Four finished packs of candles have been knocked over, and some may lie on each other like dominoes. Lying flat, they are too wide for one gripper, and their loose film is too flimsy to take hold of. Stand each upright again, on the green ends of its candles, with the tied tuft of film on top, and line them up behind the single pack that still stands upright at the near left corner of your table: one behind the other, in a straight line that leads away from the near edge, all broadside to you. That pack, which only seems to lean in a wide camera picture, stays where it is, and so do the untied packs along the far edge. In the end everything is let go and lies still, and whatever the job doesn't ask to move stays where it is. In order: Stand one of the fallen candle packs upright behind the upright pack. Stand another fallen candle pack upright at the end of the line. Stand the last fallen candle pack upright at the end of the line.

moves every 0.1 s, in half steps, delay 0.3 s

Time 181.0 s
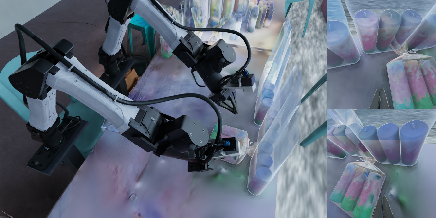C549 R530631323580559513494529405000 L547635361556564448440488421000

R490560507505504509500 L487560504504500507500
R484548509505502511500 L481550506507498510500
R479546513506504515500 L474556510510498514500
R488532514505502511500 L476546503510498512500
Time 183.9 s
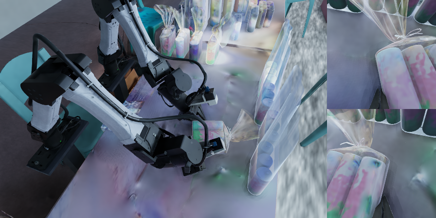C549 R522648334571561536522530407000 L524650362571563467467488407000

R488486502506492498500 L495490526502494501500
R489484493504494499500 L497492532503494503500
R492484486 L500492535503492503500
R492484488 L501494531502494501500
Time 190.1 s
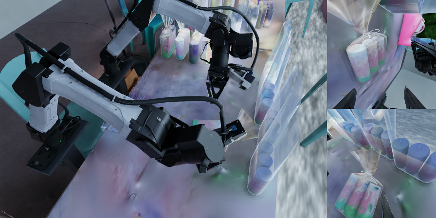C549 R529622326571556542533526409000 L529624367482553417489415448067

R493538506503500510500 L488522487498502513500
R499510502 L493510492498502509500
L497500497
R501496498 L501496498
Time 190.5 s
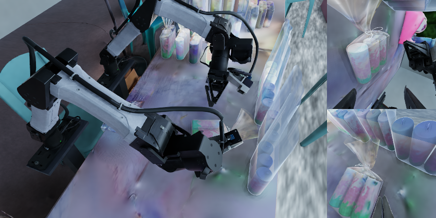C549 R528630327568559544531531410000 L528627366479552417492415449067

R501496498 L505494496
R502496499 L506492498
R501494498 L502496499
R503494497
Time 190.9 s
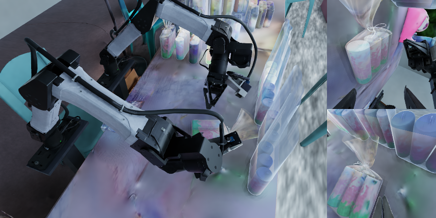C549 R527631327567560544531532410000 L527628365477551417495414449067

R504494499
R504492499
R504492499
R504492499
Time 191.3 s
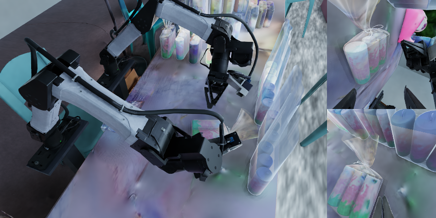C549 R527632327567560544530532410000 L527628365477550417494414449067

R504492499
R504492499
R504492499
R502494499
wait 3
R497526503499504498500 L502532501500504500500
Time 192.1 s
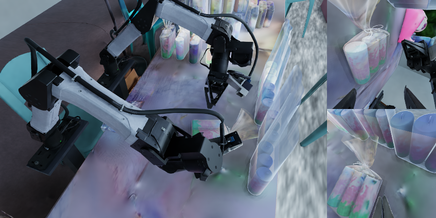C549 R527631327567560543530531410000 L527628365477550417494414449067

R493556506499508498500 L502560501500508500500
R483588511504508505500 L504580499500508500500
R475608516506506513500 L503580497
R478602517506504515500 L501560498501502496500
R470602519506502519500 L496550501503500497500
R465594521507502523500 L489552505509500503500
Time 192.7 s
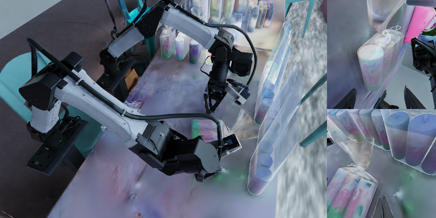C549 R529634326572557540530527409000 L527636365474551418495414448067

R463586522506502525500 L488558508516500506500
R471560523505502517500 L489556503516498506500
R478542525503500511500 L489552497514498506500
R488524531504500505500 L487542485510500505500
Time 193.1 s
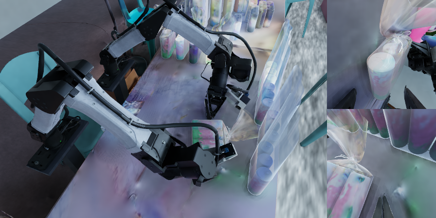C549 R527644327570560540527530408000 L528642364475550417492414450067

R497508532502498499500 L485534477507500504500
R494506542504496499500 L483530463507502504500
R489506547506492500500 L479528458506502505500
R482508553509490503500 L481522456504502505500
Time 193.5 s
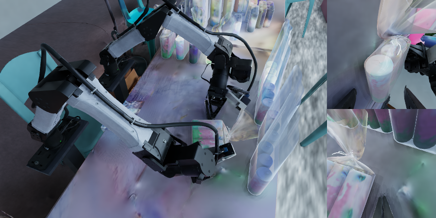C549 R527646329569561540526531408000 L528642362475550417491413451067

R481504556511486503500 L481518458502502506500
R478502559513484502500 L481508458499504504500
R476502568516480504500 L478498446494508500500
R475502570518480503500 L477476442484512496500
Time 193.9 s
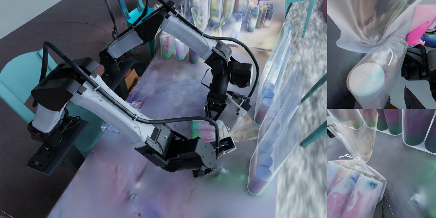C549 R528646333569560541528531409000 L527642356475549417490413451067

R476500574518478503500 L475454438477514494500
R475500578520478503500 L475452443478514496500
R477498576517478501500 L473440443472514498500
R477498576517478501500 L475426443465516496500
